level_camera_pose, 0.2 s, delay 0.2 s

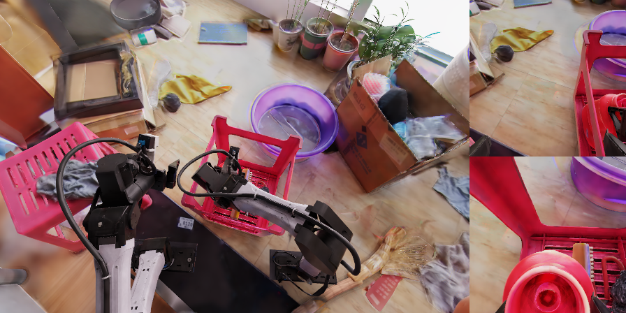R -1 785 315, 10 73 67, 98 6 -21, 60. L -194 617 284, 23 54 81, 96 -1 -27, 91. Camera 1001, 2 90 43, 100 -2 0
R500696329510573567598506479060 L451654321523554581596499473091

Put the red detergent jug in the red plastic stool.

R499694328508574567598508480092 L451654321523554581596499473092
